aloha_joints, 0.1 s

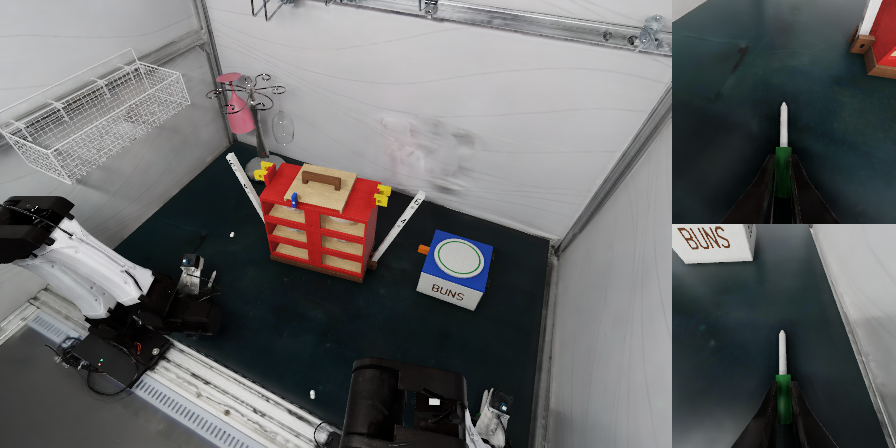R joints -76 80 17 -8 -49 -67, 174 -465 19, 78 0 -63, 0 -100 1, 16. L joints -68 77 17 -29 -50 -89, 170 223 16, 71 26 -65, 35 -94 1, 16. Camera -134 -299 817, 61 30 -73, 44 -90 0
[-1.193, 1.340, 0.293, -0.505, -0.867, -1.555, 0.17, -1.321, 1.404, 0.298, -0.142, -0.853, -1.165, 0.17]

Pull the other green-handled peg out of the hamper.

[-1.192, 1.329, 0.285, -0.495, -0.866, -1.545, 0.41, -1.325, 1.405, 0.301, -0.150, -0.852, -1.172, 0.41]
